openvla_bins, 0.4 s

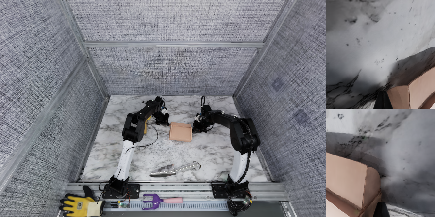R 214 166 982, -49 52 70, 86 40 31, 0. L 38 121 1025, 57 60 56, 81 -31 -50, 0. Camera 881, 0 -64 -77

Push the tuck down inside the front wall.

128 128 128 128 128 128 0 129 128 128 128 128 128 0
